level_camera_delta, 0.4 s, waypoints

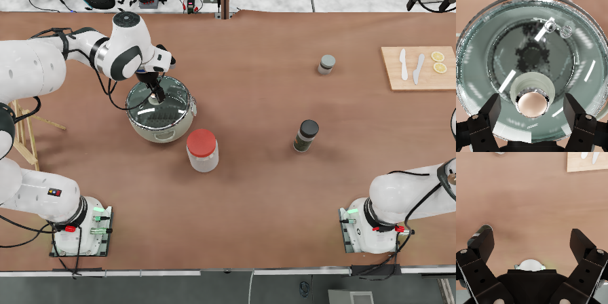R 568 658 724, -1 100 0, 100 1 -7, 88. L -265 953 632, 0 100 0, 60 0 -80, 76. Camera 1148, 0 92 39, 100 0 0

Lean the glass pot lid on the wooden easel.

L500500498500500500501
